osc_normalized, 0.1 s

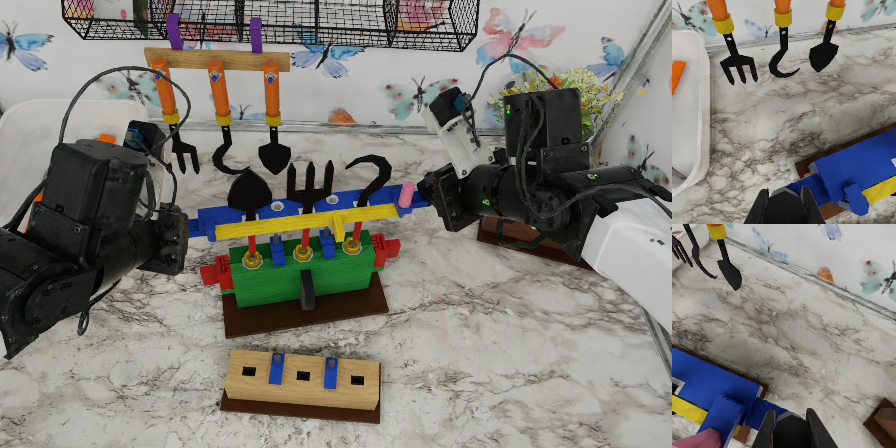R 423 -169 214, 63 40 -66, 54 -84 0, 22. L 363 152 210, 75 -16 -65, -21 -98 0, 22. Camera 1 -4 698, 59 -7 -80, -3 -100 6

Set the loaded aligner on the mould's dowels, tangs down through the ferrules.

[0.005, 0.003, -0.007, 0.000, 0.000, 0.000, 1.00, 0.004, 0.002, -0.008, 0.000, 0.000, 0.000, 1.00]
